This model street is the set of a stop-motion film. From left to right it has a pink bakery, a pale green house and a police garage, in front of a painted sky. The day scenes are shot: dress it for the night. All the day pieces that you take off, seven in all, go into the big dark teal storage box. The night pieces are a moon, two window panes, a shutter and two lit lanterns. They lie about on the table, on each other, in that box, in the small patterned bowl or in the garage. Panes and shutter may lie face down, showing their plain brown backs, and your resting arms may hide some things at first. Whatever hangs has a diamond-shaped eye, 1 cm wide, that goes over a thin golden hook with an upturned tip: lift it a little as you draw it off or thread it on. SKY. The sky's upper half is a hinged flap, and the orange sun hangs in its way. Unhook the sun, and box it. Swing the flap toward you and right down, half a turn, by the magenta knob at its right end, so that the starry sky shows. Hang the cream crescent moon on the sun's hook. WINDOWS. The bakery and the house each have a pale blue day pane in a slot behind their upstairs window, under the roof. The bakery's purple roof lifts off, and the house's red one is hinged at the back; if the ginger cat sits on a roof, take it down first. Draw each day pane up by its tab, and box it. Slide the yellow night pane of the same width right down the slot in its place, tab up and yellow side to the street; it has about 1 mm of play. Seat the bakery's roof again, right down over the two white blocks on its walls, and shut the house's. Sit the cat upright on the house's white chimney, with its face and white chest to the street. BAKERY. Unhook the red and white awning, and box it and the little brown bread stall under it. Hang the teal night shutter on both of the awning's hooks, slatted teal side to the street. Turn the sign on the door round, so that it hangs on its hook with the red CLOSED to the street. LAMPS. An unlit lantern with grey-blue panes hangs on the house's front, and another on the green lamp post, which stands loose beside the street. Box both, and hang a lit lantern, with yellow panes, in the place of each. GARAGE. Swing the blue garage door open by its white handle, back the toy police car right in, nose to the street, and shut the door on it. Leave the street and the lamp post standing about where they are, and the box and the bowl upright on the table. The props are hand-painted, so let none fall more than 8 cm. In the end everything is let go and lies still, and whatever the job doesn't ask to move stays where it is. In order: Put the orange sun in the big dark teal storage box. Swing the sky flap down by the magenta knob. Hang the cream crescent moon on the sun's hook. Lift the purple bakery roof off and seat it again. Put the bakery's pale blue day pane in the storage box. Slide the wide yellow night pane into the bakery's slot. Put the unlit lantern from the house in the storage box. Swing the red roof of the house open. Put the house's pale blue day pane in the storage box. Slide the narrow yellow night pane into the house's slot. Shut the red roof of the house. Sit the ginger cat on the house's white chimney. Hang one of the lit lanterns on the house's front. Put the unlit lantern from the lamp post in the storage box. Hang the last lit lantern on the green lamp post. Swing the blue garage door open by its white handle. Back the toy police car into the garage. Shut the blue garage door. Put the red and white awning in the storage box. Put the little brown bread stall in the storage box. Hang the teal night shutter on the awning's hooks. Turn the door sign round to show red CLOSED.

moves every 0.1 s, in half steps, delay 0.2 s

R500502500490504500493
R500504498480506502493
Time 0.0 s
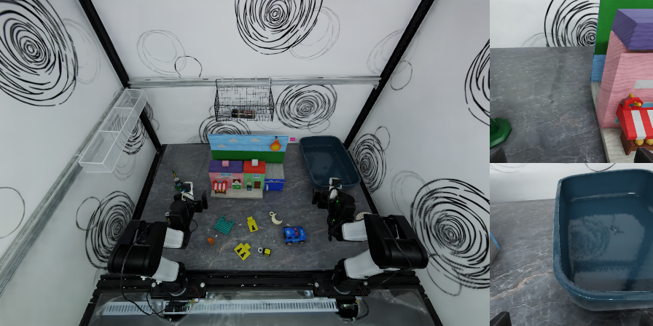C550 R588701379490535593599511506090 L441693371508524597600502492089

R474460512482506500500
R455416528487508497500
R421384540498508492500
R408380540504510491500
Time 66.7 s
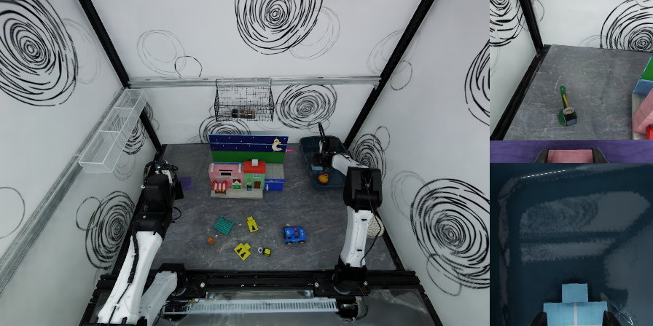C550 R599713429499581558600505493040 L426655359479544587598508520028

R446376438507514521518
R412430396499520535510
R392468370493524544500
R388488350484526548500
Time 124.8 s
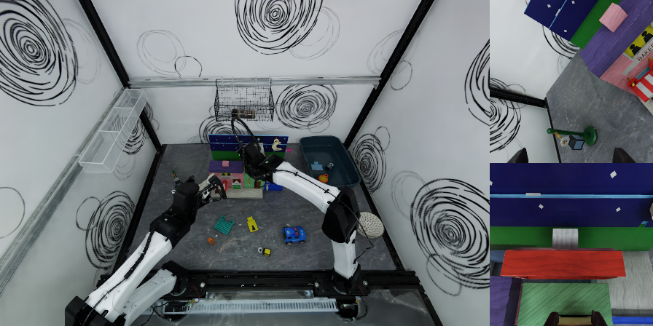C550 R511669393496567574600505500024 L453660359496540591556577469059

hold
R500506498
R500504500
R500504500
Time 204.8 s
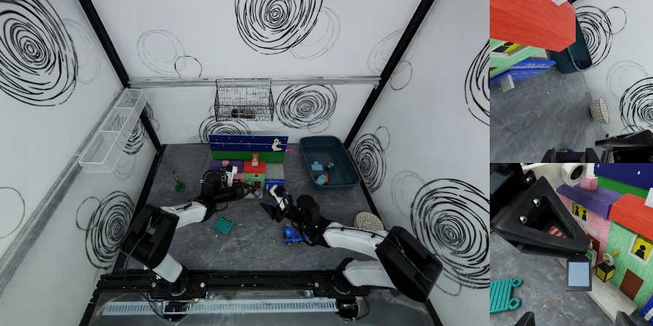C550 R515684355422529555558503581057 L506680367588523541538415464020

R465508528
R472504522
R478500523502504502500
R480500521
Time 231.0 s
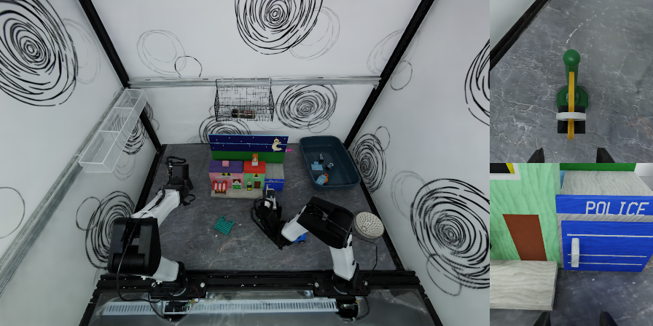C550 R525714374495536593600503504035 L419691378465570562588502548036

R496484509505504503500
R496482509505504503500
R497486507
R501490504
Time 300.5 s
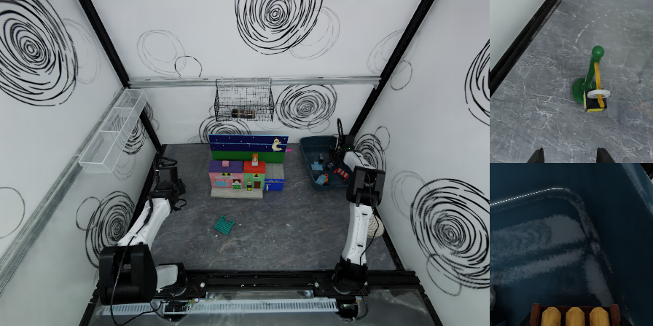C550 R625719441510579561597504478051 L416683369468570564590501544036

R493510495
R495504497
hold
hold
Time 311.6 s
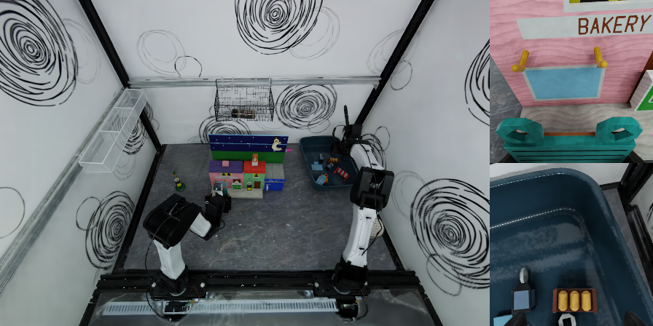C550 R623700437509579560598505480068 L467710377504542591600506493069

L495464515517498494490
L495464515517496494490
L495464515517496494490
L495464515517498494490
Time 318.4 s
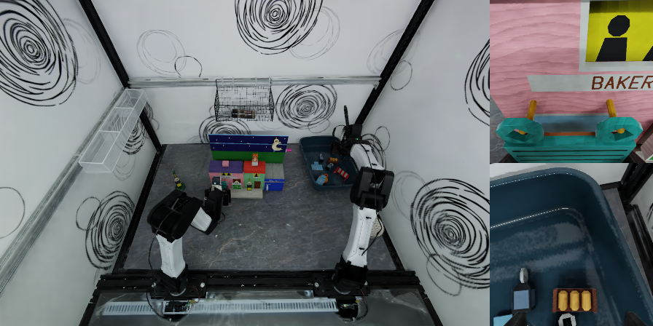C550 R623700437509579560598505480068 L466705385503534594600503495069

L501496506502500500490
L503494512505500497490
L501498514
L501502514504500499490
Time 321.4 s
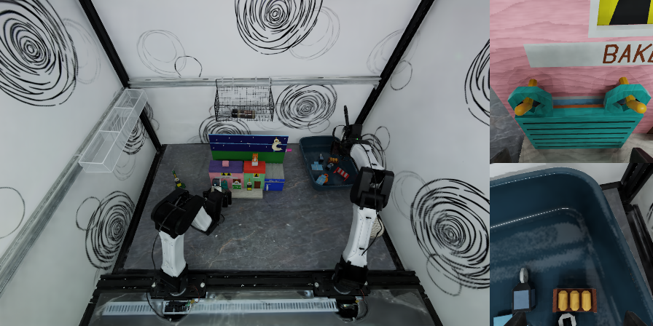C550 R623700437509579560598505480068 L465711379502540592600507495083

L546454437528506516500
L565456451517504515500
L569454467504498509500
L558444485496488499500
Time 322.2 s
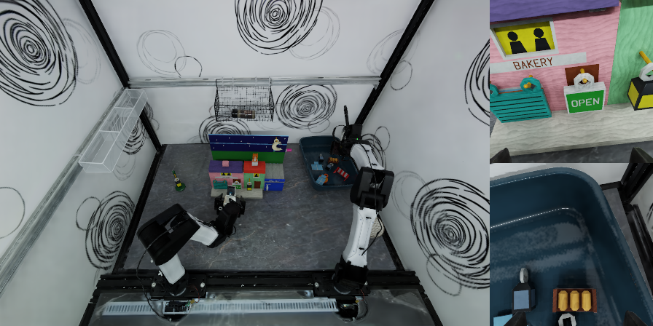C550 R623700437509579560598505480068 L485696369506534594599509491063

L513500542498492490500
L504502538500494492500
L498500531501494494500
L502486520505496493500
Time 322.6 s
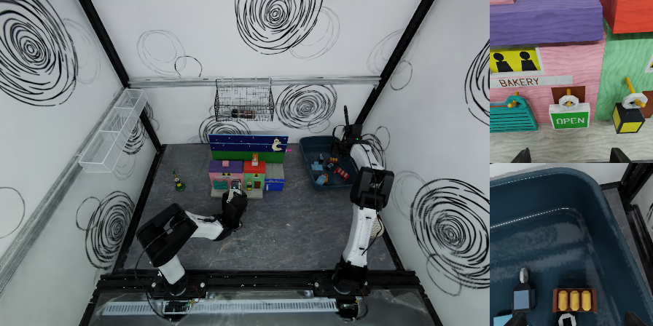C550 R623700437509579560598505480068 L487696373504536593600507493055

L509482514507498492500
L508486510505498493500
L508490509503498493500
L508492509503498495500
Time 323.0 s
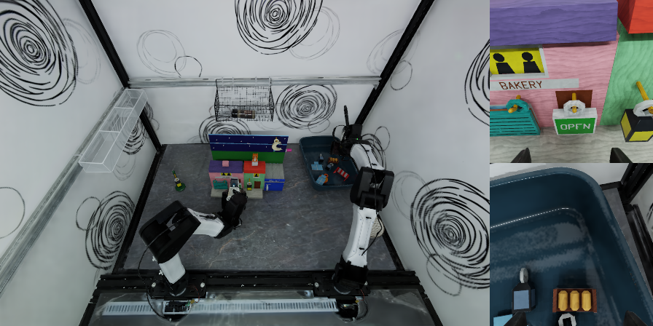C550 R623700437509579560598505480068 L486695374503536593600506494055

L508490509503498495500
L506492507
L503494503
hold
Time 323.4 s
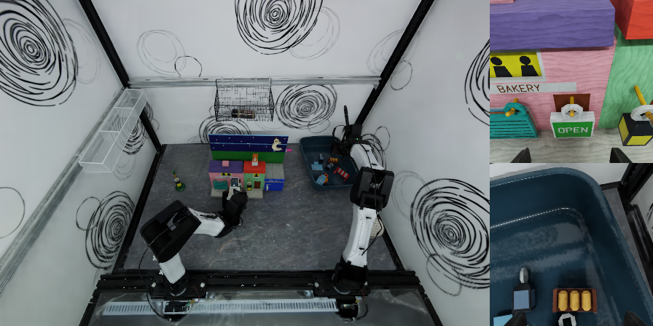C550 R623700437509579560598505480068 L487695375503535594600505495055

hold
hold
L502502518502500500500
L504506536503502497500
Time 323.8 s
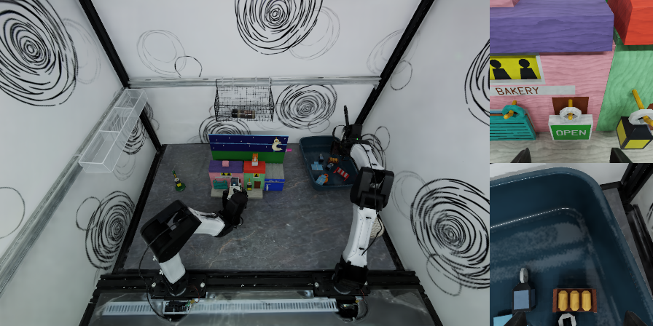C550 R623700437509579560598505480068 L487694376503534594600504495055

L501512545
L499514545
L504508536502504502500
L507506531501506504500
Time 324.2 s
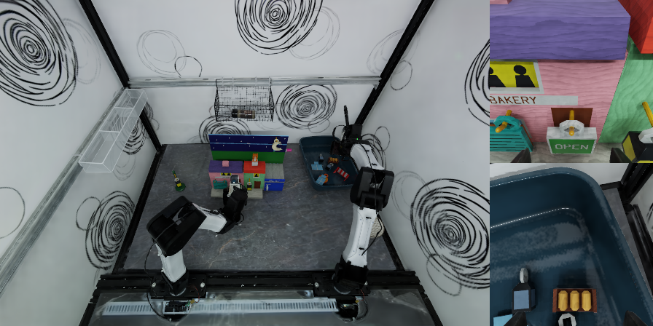C550 R623700437509579560598505480068 L487697381502534594600502497055

L506504527501506504500
L504508526501506504500
L503510522
L502510518499504504500
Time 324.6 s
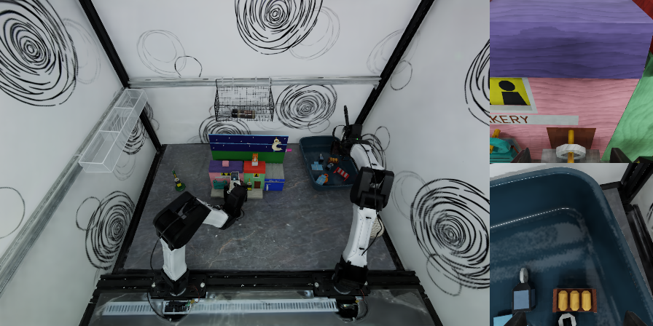C550 R623700437509579560598505480068 L487698387502533594600502497055

L503504512
L503500505
hold
L500504500499504504500
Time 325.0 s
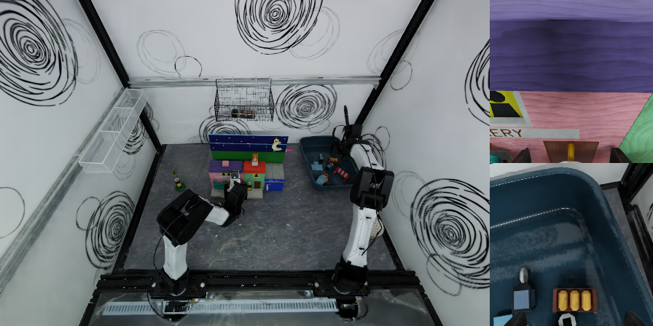C550 R623700437509579560598505480068 L487698388502533595600502497055

L500504500499504504500
L500504500499504504500
L500504500
L500504500
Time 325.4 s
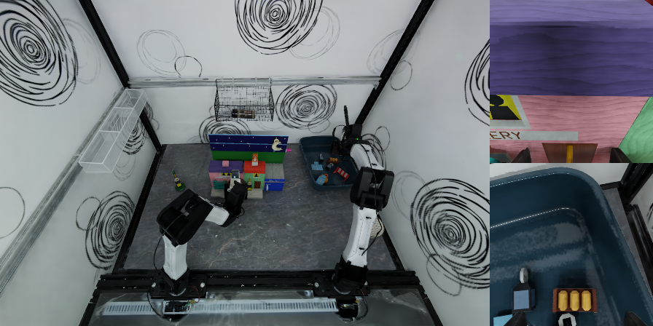C550 R623700437509579560598505480068 L487698388503533594600503496055

L500504500
L500504498
hold
hold
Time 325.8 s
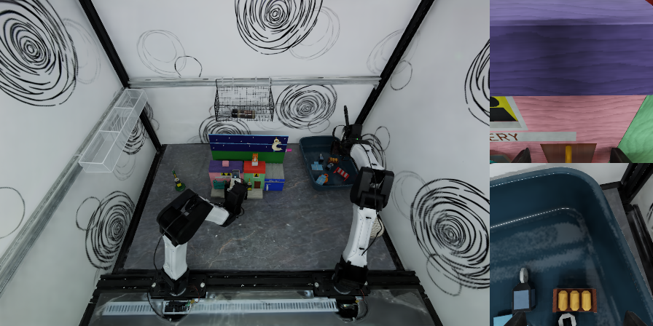C550 R623700437509579560598505480068 L488699389503533594600504495055

L498502498498500500460
L498502498498500500460
L498502498498500500463
L502502498498500500480
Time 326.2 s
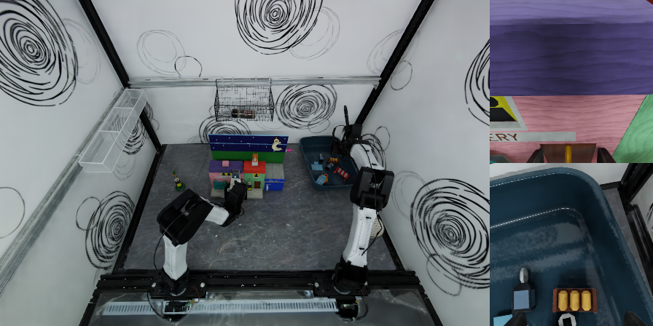C550 R623700437509579560598505480068 L487699389503533594600504495020

L500502498498500500480
L500502498498500500480
L502496491
L503490487
L503490487
L500490490
L500490492
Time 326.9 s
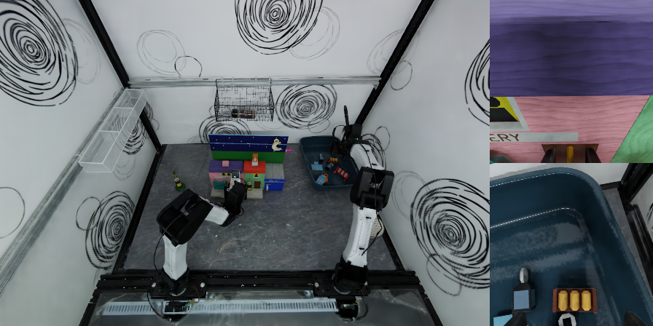C550 R623700437509579560598505480068 L487699388503534594600504495020

L500490492
L500490492
L500490492
L499490494
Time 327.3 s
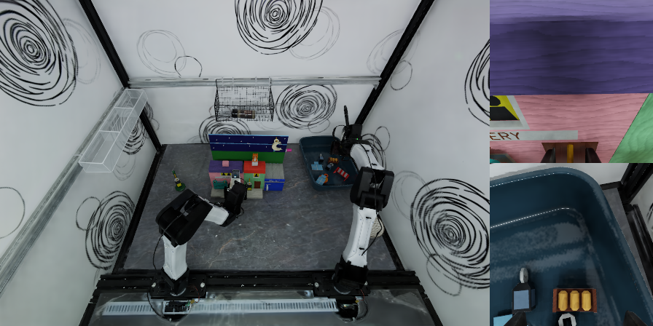C550 R623700437509579560598505480068 L487699388503534594600504495020

L499494496
L500496498
hold
hold
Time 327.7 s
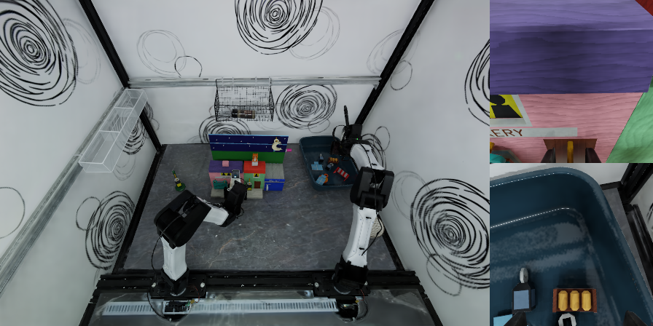C550 R623700437509579560598505480068 L487698387503534594600504495020

R487480507515494503512 L499494496
R472462512529486504512 L498492492
R437440485542474507507 L499490486
R411400466557462508500 L498492482
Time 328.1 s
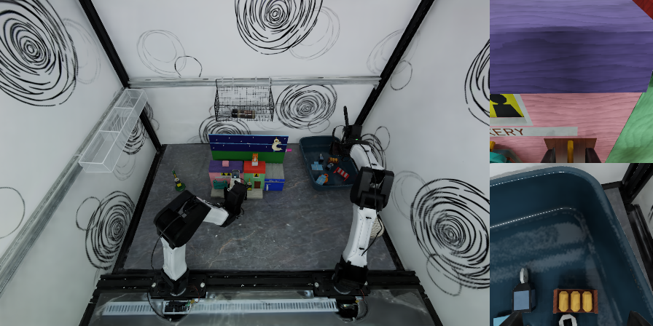C550 R621705434505579561598508482079 L487697386503534594600504495020

R390366436570450510500 L498494472500500502490
R373350425580442509500 L497496460498502502490
R365360406580436509500 L506490452493520524490
R361376395577432506500 L513482448487540544490
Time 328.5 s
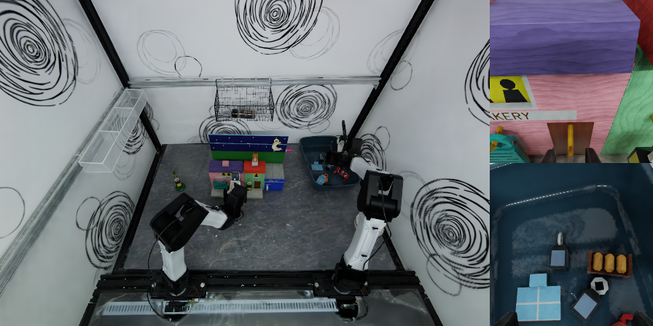C550 R605696418486564575598517504080 L487697380504536593600506493020

R361388387577428504500 L523452454486560560490
R359392379576426500500 L531436454487576572490
R358396373575424498500 L546436447483592573490
R358398365575422496500 L559442440479600572490
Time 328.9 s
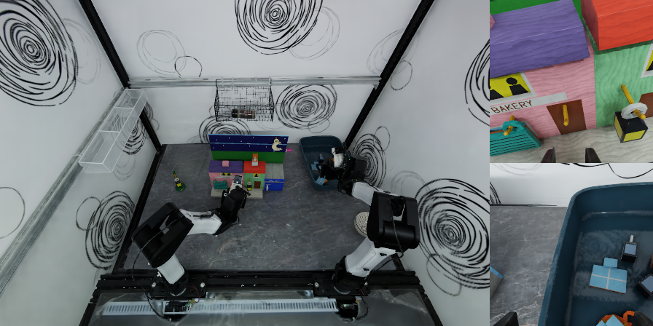C550 R585687398458540581591517539080 L490687373518541589591528469020

R360404360572420495500 L572444437475608565490
R362412354572418493500 L577448430471610557490
R369422354568418492500 L584458425467616548490
R374432353565418490500 L589466418466618540490
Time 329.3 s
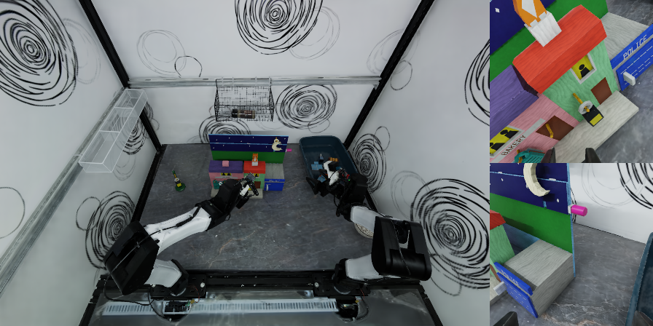C550 R563676376429518568570501572080 L502672366543556571556545430020

R392444378554430493500 L593466419465622526490
R407458399546442494500 L595466418464624514490
R424476449528464496500 L594460431466620495490
R434490486514480497500 L591450439469616478490
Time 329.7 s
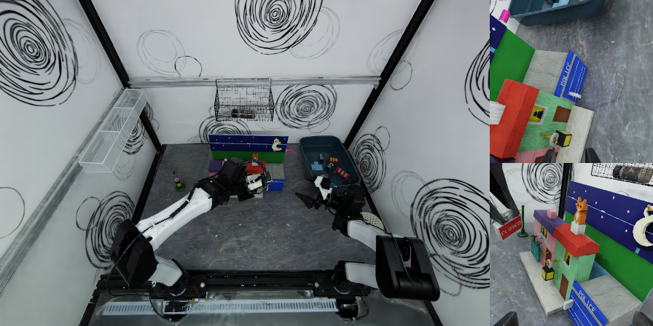C550 R546669358410506543541480589080 L517662358565569533506539408020

R453496502506490499500 L581460460472600467490
R469496509 L571472477473584461490
R488488511506502501500 L551488489476564462490
R494486510506504501500 L536496498478548466490
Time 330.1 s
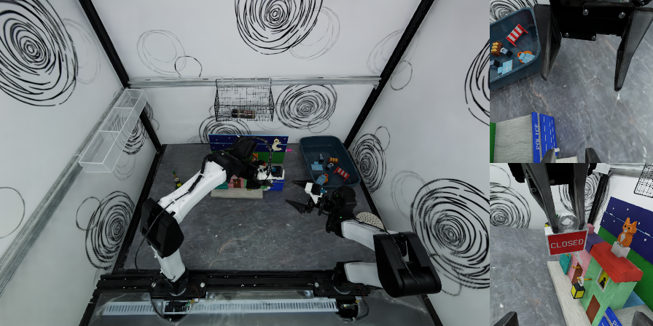C550 R537670355406506534532479592080 L530655356579562494470530410020

R500486510506504501500 L520496498486532474490
R500486510506504501500 L507492496492520481490
R500486510506504501500 L503488495495514485490
R500486510506502501500 L502488498495510487490
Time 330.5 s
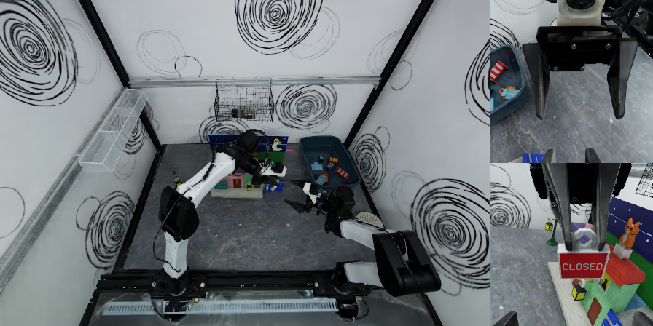C550 R537670355406506534532479592080 L533656356582554481461529413020

R500488508 L500490502494508489490
R499492506 L500492502494506491490
L501494504494506493490
L502502500495504495490
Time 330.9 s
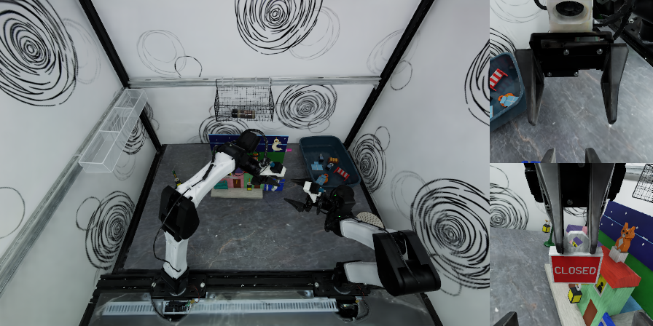C550 R537668356406505535533477591080 L533654356583552479460530413020

L503504497
L502504498
L500504500
L500506500
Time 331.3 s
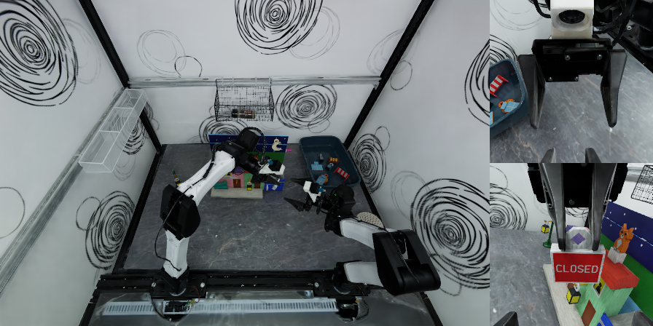C550 R537668357407505535533477591080 L533654356584549477459529414020

L500506502
L500506502
L500506502
L500506502
L500504502
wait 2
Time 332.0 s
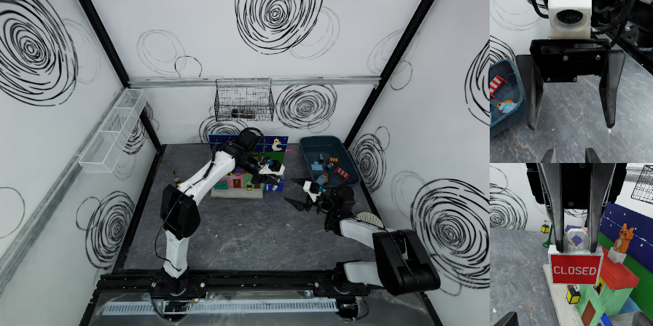C550 R537668357407505535533477591080 L533654355584549476459529413020

R483498508500502502500
R465494518501504506500
R458496523502504508500
R463498526499504506500
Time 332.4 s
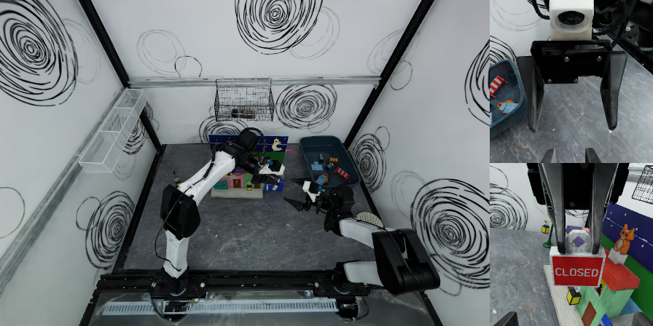C550 R533668357406504534532476592080 L533654355584549476459529414020

R472496524499506506500
R476494520499506504500
R479496517
R479498517
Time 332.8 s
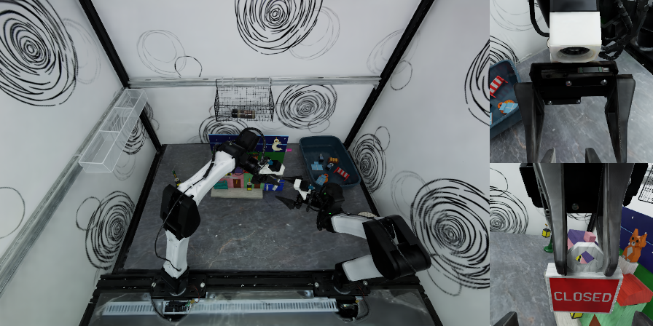C550 R527669360406503534532477592080 L533654355584549476459529414020

R483498514498502502500
R486498509
R493496508
R499496504
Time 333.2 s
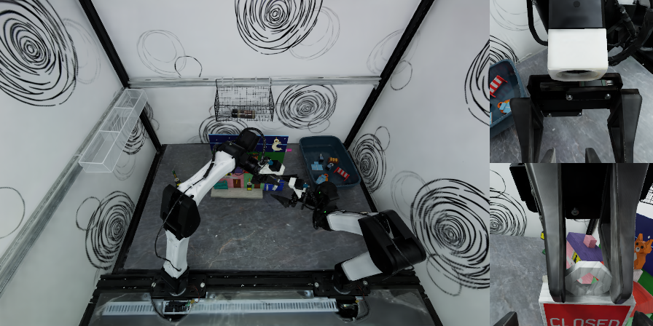C550 R524669361406503534532477592080 L533654356584549477459529413020

R501498504
hold
R502500502498502500460
R502500502498502500460
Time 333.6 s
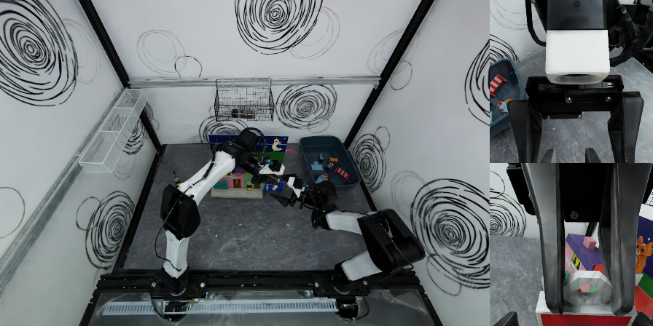C550 R524668362406502534533477592071 L533655356584549477459529413020

R502500502498502500460
R499502496498498500460
R499502496498498500460
R499500496498498500460
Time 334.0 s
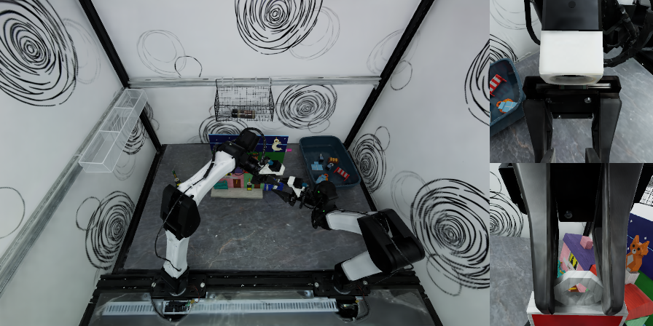C550 R524668362407502536534477591045 L533655355584549477459528413020

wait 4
L500498502502500500519
L500498502502500500519
L500498502502500500517
hold
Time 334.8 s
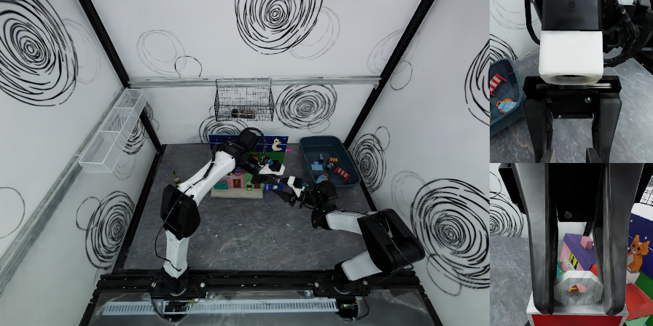C550 R524668362406502535534479592045 L533654356584549477459529413038

hold
hold
L481494496497502503500
L464490495495502503500
L439464501498500502500
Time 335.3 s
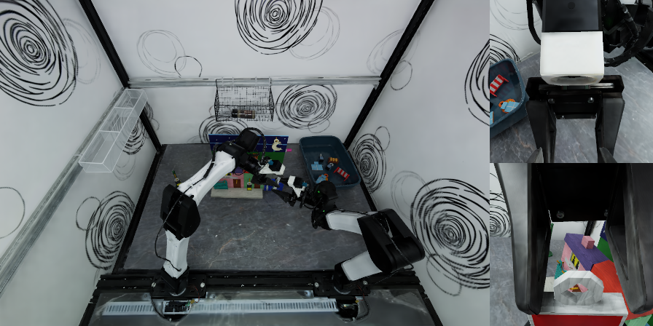C550 R524668362406502535534479592045 L532654356584550477459529413038

L423440502504496499500
R499514506493518504490 L396458490501478506500
R499530513485536507490 L373484472497462515500
R484558510472554510490 L354494448492448520500
